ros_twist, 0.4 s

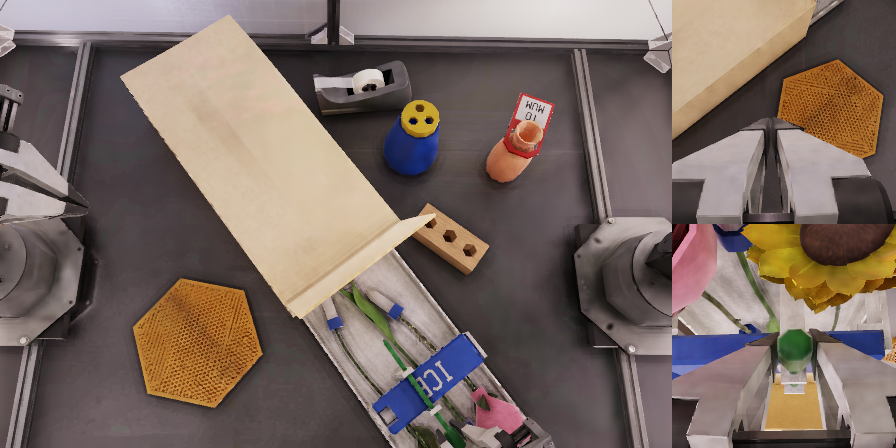R -204 -156 86, 52 37 -77, -58 82 0, 16. L 1 225 342, 0 -57 -82, -100 0 0, 0. Camera -148 -5 773, 30 0 -95, 1 -100 1

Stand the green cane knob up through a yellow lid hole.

right_twist: {linear: {x: -0.069, y: -0.050, z: 0.007}, angular: {x: -0.03, y: 0.02, z: 0.00}}
right_gripper: {position: 0.012}
left_twist: {linear: {x: 0.000, y: 0.000, z: 0.000}, angular: {x: 0.00, y: 0.00, z: 0.00}}
left_gripper: {position: 0.000}
